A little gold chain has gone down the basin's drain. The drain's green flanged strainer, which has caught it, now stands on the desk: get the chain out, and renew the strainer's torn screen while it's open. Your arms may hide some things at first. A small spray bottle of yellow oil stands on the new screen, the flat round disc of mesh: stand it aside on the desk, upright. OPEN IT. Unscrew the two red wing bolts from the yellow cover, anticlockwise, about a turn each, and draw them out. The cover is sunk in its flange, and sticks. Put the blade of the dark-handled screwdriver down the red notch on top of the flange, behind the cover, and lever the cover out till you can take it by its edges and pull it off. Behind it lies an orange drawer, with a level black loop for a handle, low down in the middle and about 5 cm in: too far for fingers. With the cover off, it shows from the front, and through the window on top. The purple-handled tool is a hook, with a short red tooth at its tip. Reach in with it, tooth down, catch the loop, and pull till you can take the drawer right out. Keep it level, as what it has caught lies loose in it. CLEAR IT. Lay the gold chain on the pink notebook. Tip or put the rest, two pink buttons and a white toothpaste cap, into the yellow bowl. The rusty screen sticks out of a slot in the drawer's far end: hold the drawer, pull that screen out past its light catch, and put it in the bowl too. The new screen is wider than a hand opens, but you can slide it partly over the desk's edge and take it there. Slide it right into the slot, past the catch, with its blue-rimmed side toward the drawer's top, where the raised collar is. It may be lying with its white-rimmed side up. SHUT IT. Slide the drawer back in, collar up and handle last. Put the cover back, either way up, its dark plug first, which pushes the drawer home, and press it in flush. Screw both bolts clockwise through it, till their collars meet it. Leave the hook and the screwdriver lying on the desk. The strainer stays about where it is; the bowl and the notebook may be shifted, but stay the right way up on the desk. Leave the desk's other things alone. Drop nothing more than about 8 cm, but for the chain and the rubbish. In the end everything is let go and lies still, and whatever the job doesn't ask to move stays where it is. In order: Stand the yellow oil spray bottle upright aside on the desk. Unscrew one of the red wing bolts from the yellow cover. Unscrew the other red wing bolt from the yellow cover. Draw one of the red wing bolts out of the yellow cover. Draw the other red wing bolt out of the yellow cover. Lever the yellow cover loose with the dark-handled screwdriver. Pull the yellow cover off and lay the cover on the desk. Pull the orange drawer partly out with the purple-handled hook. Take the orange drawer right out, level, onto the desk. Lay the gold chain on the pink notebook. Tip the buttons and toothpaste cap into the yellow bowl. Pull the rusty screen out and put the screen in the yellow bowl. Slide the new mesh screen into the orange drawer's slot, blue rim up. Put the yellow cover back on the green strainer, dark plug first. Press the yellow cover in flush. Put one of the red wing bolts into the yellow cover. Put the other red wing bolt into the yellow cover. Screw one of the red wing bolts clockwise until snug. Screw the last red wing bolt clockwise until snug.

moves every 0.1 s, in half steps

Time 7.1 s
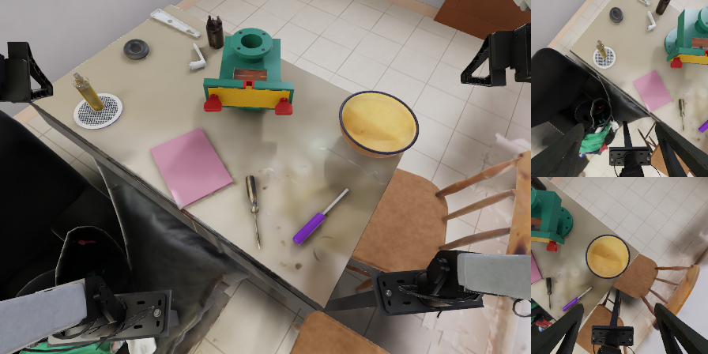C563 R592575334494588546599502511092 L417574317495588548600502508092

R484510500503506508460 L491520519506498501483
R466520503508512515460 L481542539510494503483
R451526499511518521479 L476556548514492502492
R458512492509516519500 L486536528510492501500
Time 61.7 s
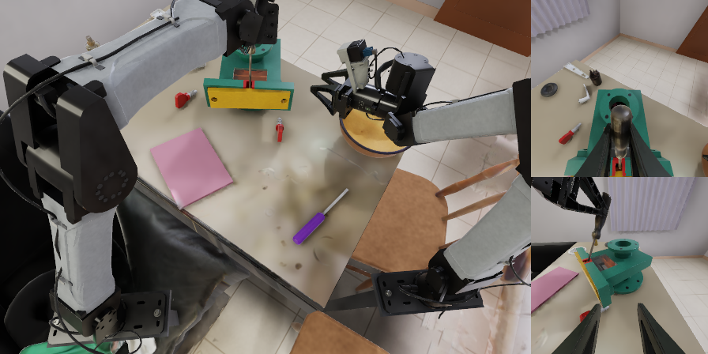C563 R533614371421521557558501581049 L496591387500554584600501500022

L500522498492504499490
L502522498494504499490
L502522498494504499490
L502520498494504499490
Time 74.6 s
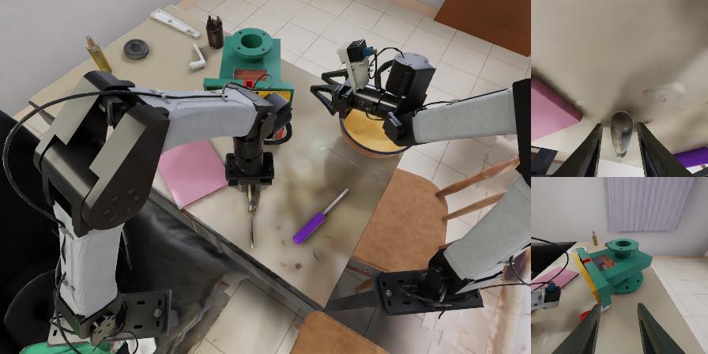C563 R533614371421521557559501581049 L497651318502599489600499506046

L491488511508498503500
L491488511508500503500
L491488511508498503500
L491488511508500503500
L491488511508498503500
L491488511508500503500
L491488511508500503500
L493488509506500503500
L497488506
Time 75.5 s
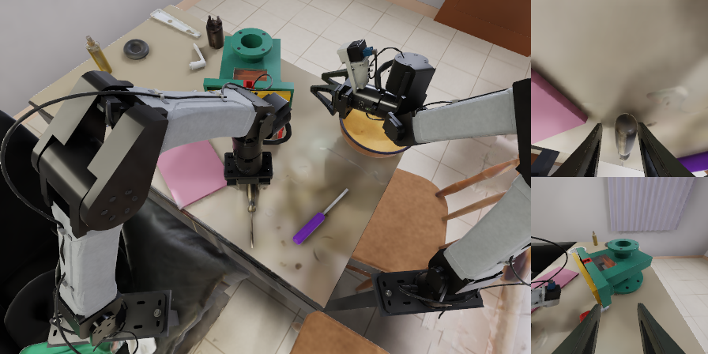C563 R533614371421521557559501581049 L496651319500600492600501506046

L501488504
L504488501
L506488501
L508490501
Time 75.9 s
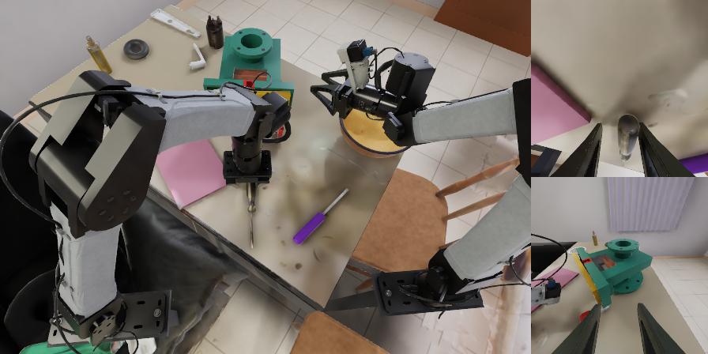C563 R533614371421521557559501581049 L495650320499600493600501506047

L508492501
L508494501
L508496499
L508496499
L506496499
L506496501
L506498501
L504498501
L504498501
L504498501
L502498502
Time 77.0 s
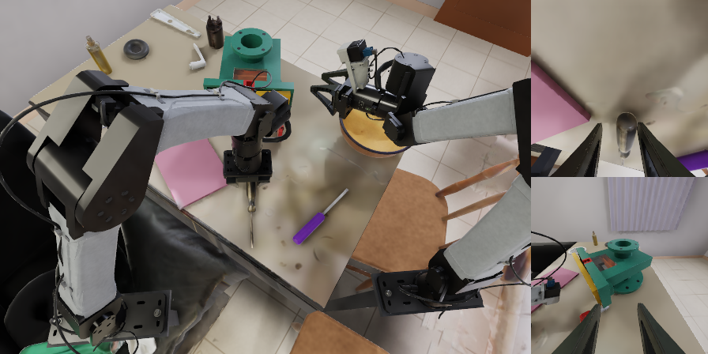C563 R533614371421521557559501581049 L496650320500600493600500506047

hold
hold
hold
R497502492507504495528 L503470504504500497500
R494504483514508488528 L505440505506500497500
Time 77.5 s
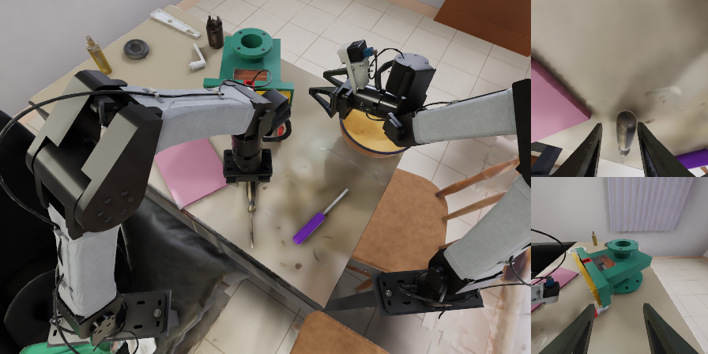C563 R533615370421521558559499581070 L495648320500600493600501506047

R492506475518512483514 L507414509507500495500
R491498477518510485500 L508426513509500493500
R493496479522512483500 L480452499514504498500
R492498475526514480500 L449472479515510504500
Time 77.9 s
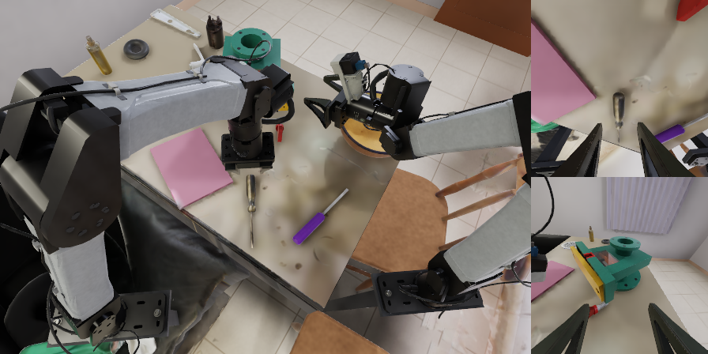C563 R532616366426522563562488577077 L496635321505600499600495505047

R490502473526514480500 L431486465513514508500
R492502475525516478500 L420492463518518510500
R497502476523518479500 L414498462518520510500
R496502474525518478500 L405500457516522512500
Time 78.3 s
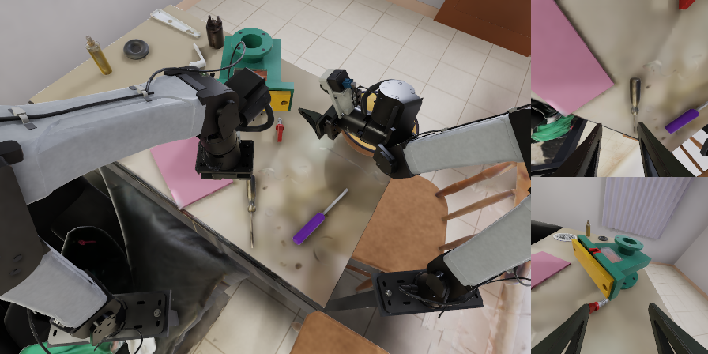C563 R529617360431521570564473571077 L486629314506599509600494496047

R500498486520514483500 L429506471512516511500
R500502486518514483500 L431506471512516511500
R498500484520516481500 L427506468514518510500
R490502475521516479500 L411500458516522510500
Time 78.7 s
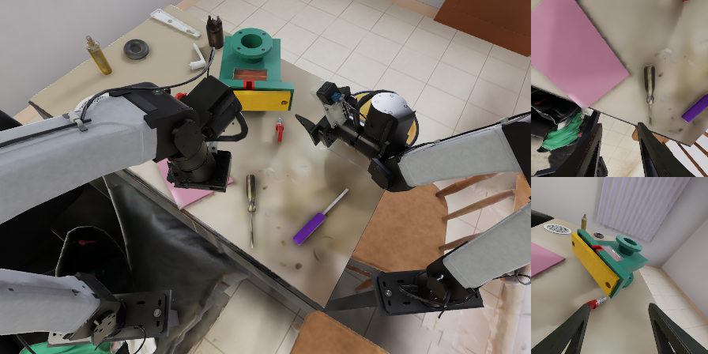C563 R527617357437519575565460565077 L476626309508598517599494487047

R498500484518514483500 L434502473513518508500
R498500488518514483500 L434504473514518510500
R494502489520516481500 L429508466514520512500
R488506484519514477500 L415502457516522512500
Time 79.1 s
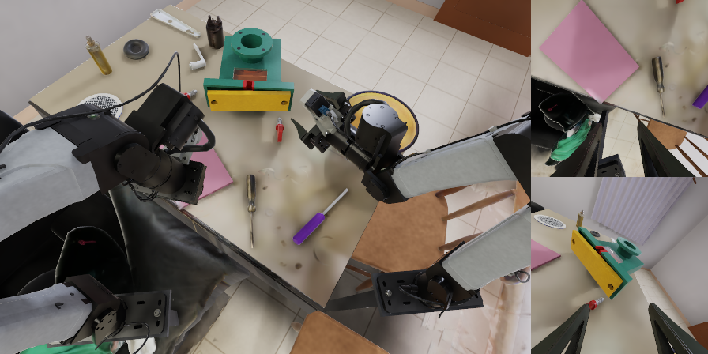C563 R525616354442516580564449557077 L467622304511595527597495478047

R494512489513514480500 L435504471512518511500
R491522491515516474500 L459518481502512512500
R478526489518520469500 L478534487494508513500
R464534489519522461500 L482536488489504512500
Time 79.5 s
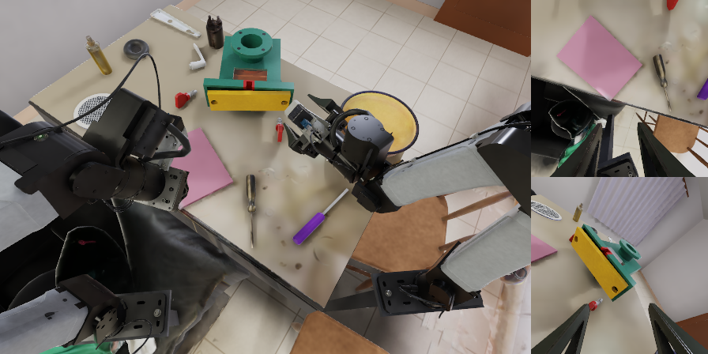C563 R520618351448515584560437548077 L462619302513593533596496472047

R461530497522526457500 L484534490491502511500
R459516510524528456500 L484532490491500509500
R458510514526528456500 L484532490491500509500
R457514512526528454500 L487526494493498509500
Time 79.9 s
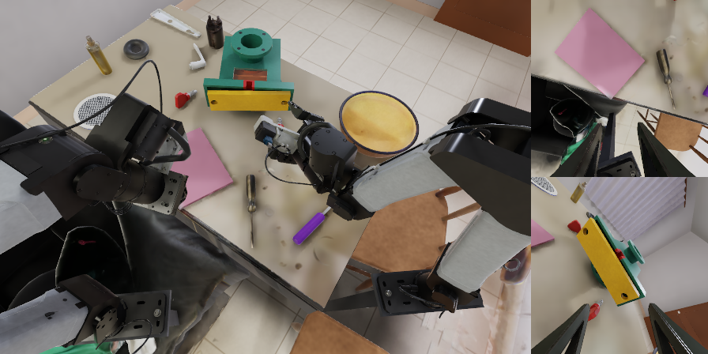C563 R511621350458514590549420535077 L461621301511594531596498471047

R457520510524528452500 L492518497495498507500
R455518508524528452500 L494510499
R455516508524528454500 L498504500
R454516506524526454500
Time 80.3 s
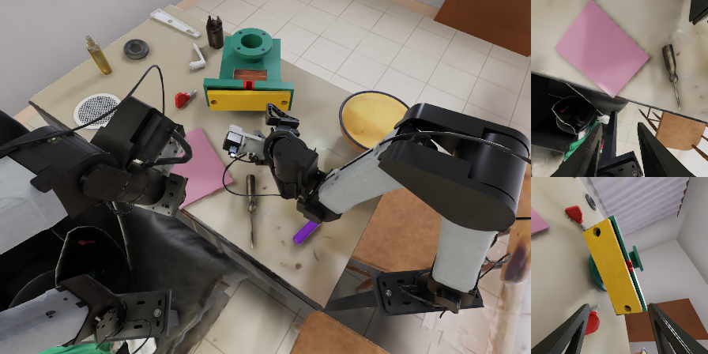C563 R502623351471510595532408520077 L460623301509595530596500472047

R456520504524526452500
R456520502524526452500
R454520502521526451500
R461520513516522457500
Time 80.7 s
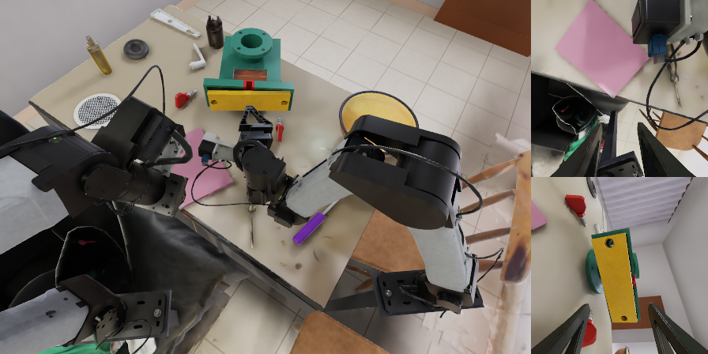C563 R493625351482503598513401506077 L460623301509595530596500472047

R473516522513518464500
R487514522509514475500
R493514523504510483500
R495514525503506490500
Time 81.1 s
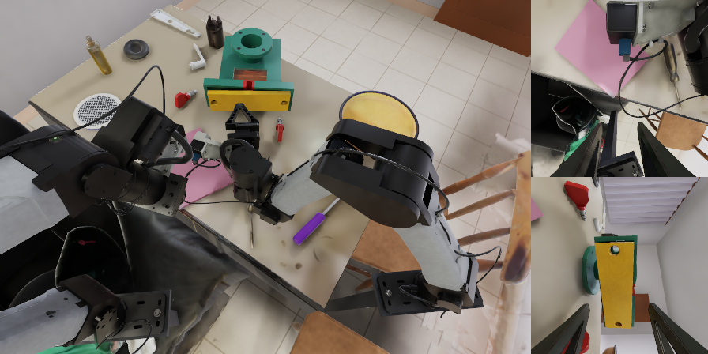C563 R489625354487500599502400500077 L460623301509595530596500472047

R495512525501504494500
R500516528
R500516530
R498518531
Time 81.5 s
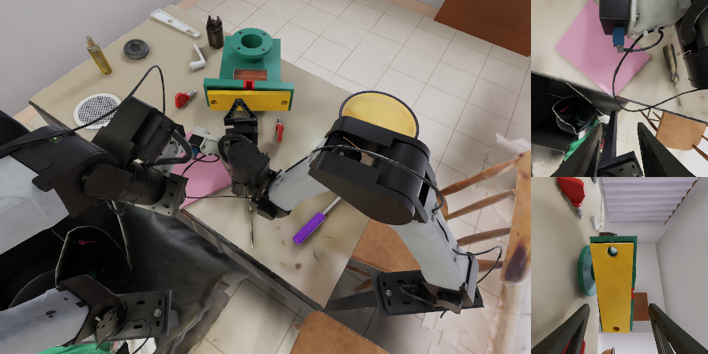C563 R489624357489499599501400499077 L460623301509595530596500472047

R498518529
R497518523
R496518517
R493518511
